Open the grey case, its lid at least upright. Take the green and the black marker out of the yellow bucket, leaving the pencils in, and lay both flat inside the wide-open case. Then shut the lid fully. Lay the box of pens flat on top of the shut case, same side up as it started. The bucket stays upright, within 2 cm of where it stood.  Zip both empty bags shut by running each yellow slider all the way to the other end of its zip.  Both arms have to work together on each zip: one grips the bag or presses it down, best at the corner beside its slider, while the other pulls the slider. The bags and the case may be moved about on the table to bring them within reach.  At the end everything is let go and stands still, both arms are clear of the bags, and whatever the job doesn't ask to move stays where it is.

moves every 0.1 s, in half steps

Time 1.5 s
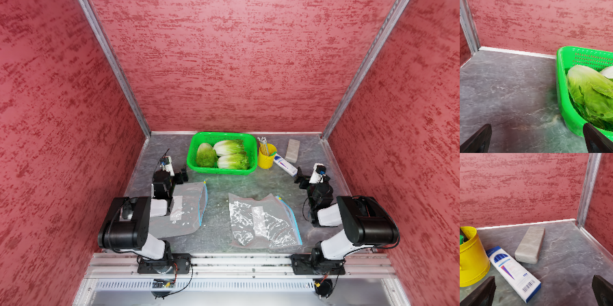C551 R599686374511508599599501489093 L438694377497530595599487507093

R503558515458508505494
R509616530419518509494
R508606560403522512500
R500590571400524513500
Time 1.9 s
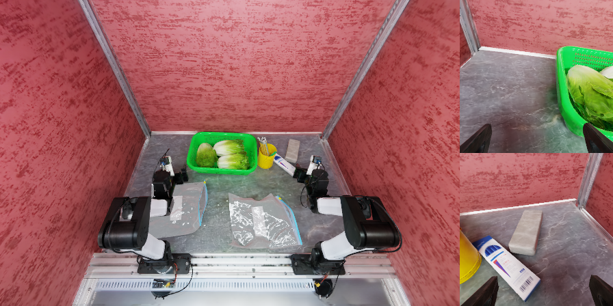C551 R600692385515533593599501483088 L438694377497530595599487507093

R495580570400524513500
R494584562398522513500
R495576565403522512500
R494558569409522512500
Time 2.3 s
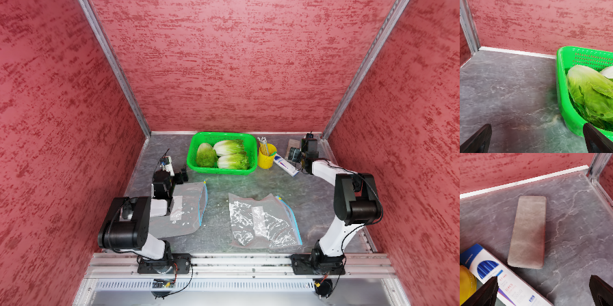C551 R598695407519566573597501475088 L438694377497530595599487507093

R492534588440516508500
R492516601467512507500
R494520549479508504500
R497524510483506502500
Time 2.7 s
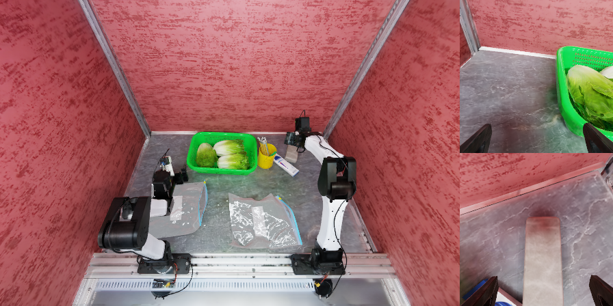C551 R597695425519576563595501470088 L438694377497530595599487507093

R499524479484504500500
R500516484490502500500
R499510492494502498500
R499508494
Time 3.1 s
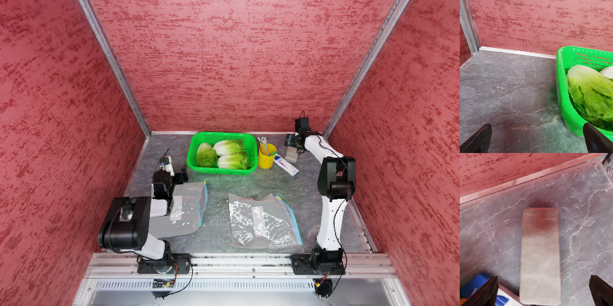C551 R598697423519578559595500469088 L438694377497530595599487507093

R498506496
R498504499
hold
hold
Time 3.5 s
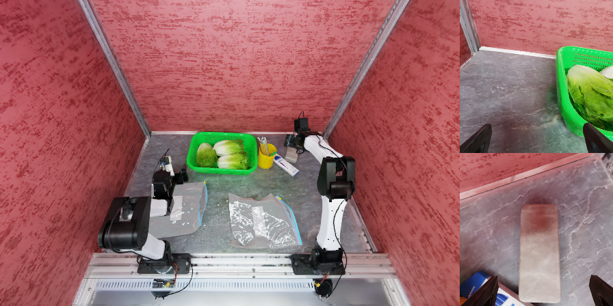C551 R597698423520579558595499469088 L438694377497530595599487507093

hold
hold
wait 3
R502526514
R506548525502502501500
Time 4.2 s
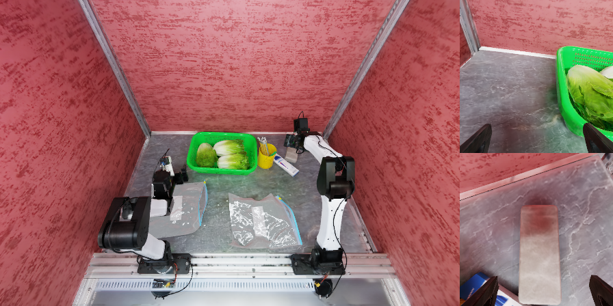C551 R597699423521579558595498469088 L438694377497530595599487507093

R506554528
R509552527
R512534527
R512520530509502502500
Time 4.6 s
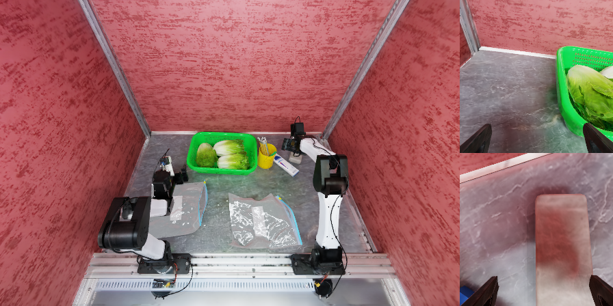C551 R597710426521581555595497469088 L438694377497530595599487507093

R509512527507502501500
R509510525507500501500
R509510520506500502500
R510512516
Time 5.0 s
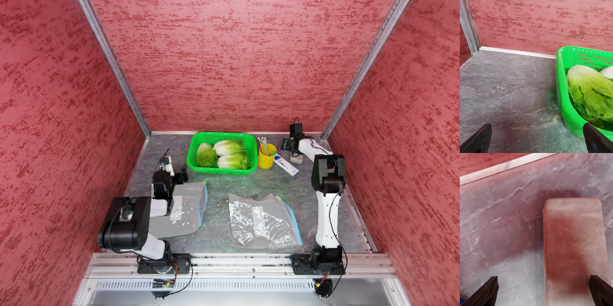C551 R597712428520580557595498469088 L438694377497530595599487507093

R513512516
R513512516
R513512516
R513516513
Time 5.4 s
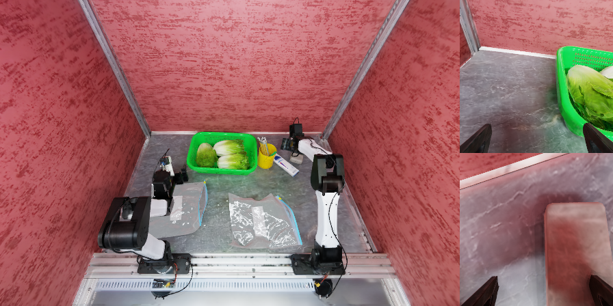C551 R598713431521579558595498468088 L438694377497530595599487507093

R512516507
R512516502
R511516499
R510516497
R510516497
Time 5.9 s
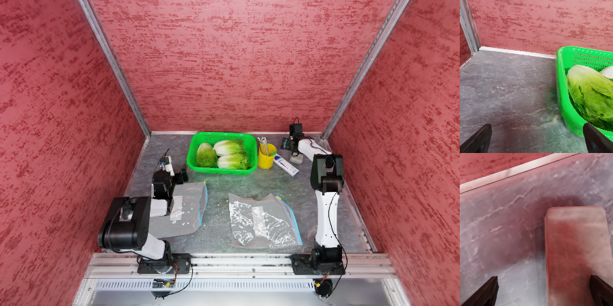C551 R598713431521578559595499468088 L438694377497530595599487507093

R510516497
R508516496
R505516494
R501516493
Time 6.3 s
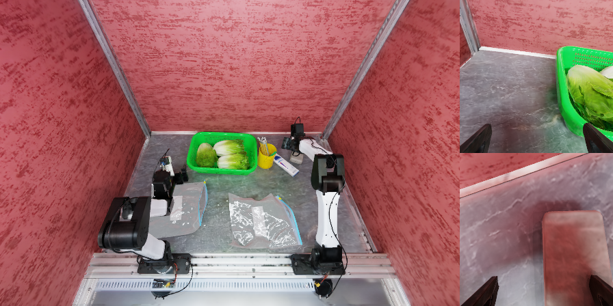C551 R599713432520578560595500468088 L438694377497530595599487507093

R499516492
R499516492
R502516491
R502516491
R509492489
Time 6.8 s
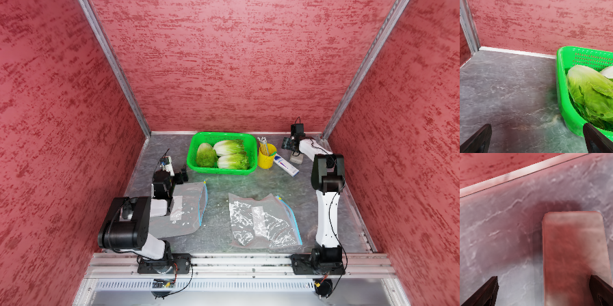C551 R599713432520577560595500468088 L438694377497530595599487507093

R517470488493500499500
R532474479493502499500
R542476472
R544480471
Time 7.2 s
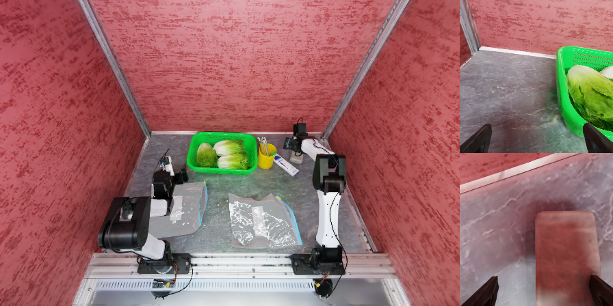C551 R602713431519579559595500469088 L438694377497530595599487507093

R538480469
R526488477
R515496484
R503498490
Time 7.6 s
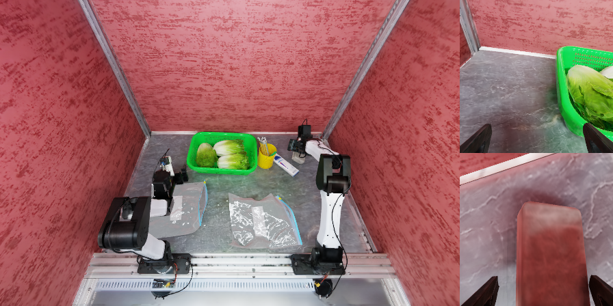C551 R608714429522579558594498467088 L438694377497530595599487507093

R495500493
R488502496
R490506497
R487508497
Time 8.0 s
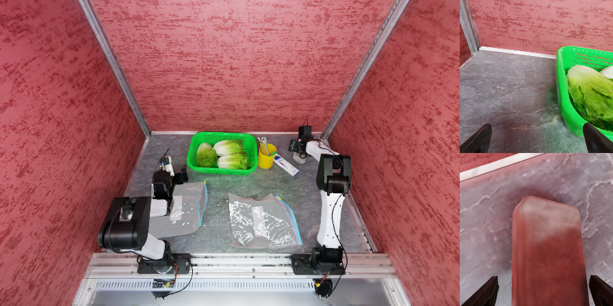C551 R609715428523579557594497466088 L438694377497530595599487507093

R484506498
R484504498
R486500499
R488482506
